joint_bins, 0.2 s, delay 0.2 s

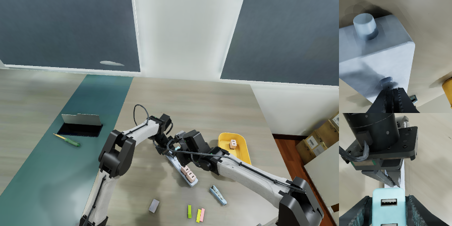R joints 45 93 68 -22 2 3, 323 -1 151, 51 44 -74, 65 -76 -1, 27. L joints -26 132 105 -60 35 -59, 364 24 42, -21 -53 -82, 56 -75 34, 0. Camera -80 39 838, 69 2 -73, 7 -100 3

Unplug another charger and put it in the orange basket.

127 128 127 128 125 127 0 128 128 128 128 128 128 0
